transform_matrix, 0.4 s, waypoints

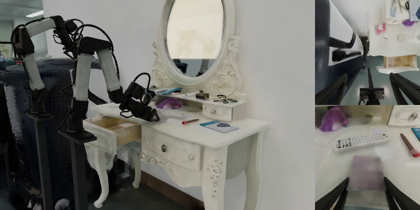R 370 -318 20, 84 -1 -54, -2 -100 -1, 72. L 274 271 310, 50 -1 -87, 1 -100 2, 91. Camera -459 -1221 346, 68 71 -21, 72 -69 0
right matrix: 0.536 -0.024 0.844 0.370 -0.024 -1.000 -0.013 -0.318 0.844 -0.013 -0.537 0.020; gripper: 0.072
left matrix: 0.866 0.006 0.500 0.274 0.014 -1.000 -0.012 0.271 0.500 0.018 -0.866 0.310; gripper: 0.091

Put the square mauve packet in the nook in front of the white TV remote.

right matrix: 0.555 -0.016 0.832 0.377 -0.027 -1.000 -0.001 -0.308 0.831 -0.022 -0.555 -0.015; gripper: 0.062
left gripper: 0.092
